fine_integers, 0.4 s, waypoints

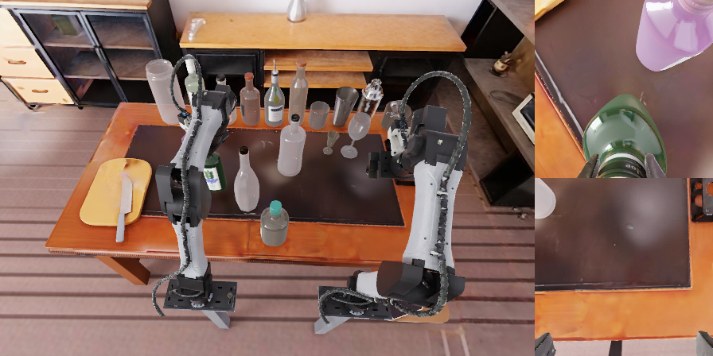R 271 -273 312, 45 0 -89, -1 -100 -1, 93. L 393 247 222, 17 37 -91, 87 -49 -4, 30. Camera -178 32 910, 57 2 -82, 4 -100 1
27105,-27334,31181,-30543,215,-7227,9320,39329,24691,22178,-24751,-14269,-4885,3008

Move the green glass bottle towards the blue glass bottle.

27102,-27331,31184,-30541,215,-7226,9320,38100,27303,24570,-23269,-15472,-6466,0
